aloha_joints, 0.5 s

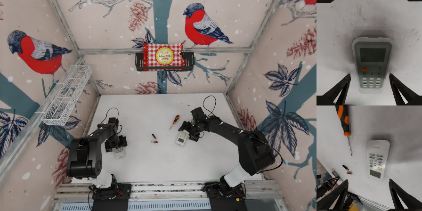R joints 22 94 59 -35 -20 53, 308 -121 74, 17 44 -88, -43 -77 -47, 86. L joints 2 91 48 -47 1 -16, 242 315 18, -1 0 -100, 32 -95 0, 83. Camera -117 55 875, 64 -1 -77, -1 -100 0
[0.038, 1.596, 0.837, -0.827, 0.009, -0.287, 0.89, 0.381, 1.643, 1.032, -0.606, -0.348, 0.933, 0.92]

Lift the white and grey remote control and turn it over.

[0.037, 1.600, 0.837, -0.818, 0.009, -0.287, 0.91, 0.308, 1.477, 0.747, -0.031, -0.692, 1.048, 0.93]
